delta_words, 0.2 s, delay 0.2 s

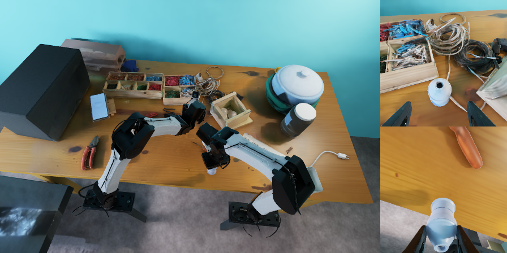R 113 840 297, -4 100 -3, 95 5 32, 38. L 45 857 615, 20 50 84, 97 0 -23, 68. Camera 935, 2 86 50, 100 -2 0

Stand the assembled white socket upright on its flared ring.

R right 7 away 6 tipaway 2 tipright 2 close 6 L up 1 tipaway 0 close 1
